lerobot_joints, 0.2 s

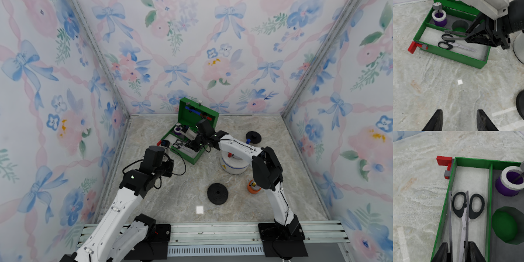R joints 41 131 108 -22 -19 -15, 422 134 121, 28 68 -68, 91 -42 -5, 24. L joints -22 52 52 -45 -4 -5, 257 215 224, 66 -21 -72, -27 -96 3, 39. Camera -94 95 902, 61 -2 -79, -1 -100 1
{"right_j1.pos": 40.5, "right_j2.pos": 131.2, "right_j3.pos": 108.1, "right_j4.pos": -22.5, "right_j5.pos": -19.5, "right_j6.pos": -15.1, "right_grip.pos": 26, "left_j1.pos": -22.1, "left_j2.pos": 52.1, "left_j3.pos": 51.5, "left_j4.pos": -45.4, "left_j5.pos": -3.7, "left_j6.pos": -5.1, "left_grip.pos": 42}

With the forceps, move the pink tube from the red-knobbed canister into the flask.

{"right_j1.pos": 41.1, "right_j2.pos": 136.0, "right_j3.pos": 111.4, "right_j4.pos": -14.3, "right_j5.pos": -17.3, "right_j6.pos": -14.2, "right_grip.pos": 26, "left_j1.pos": -22.1, "left_j2.pos": 52.2, "left_j3.pos": 51.5, "left_j4.pos": -45.4, "left_j5.pos": -3.7, "left_j6.pos": -5.1, "left_grip.pos": 43}
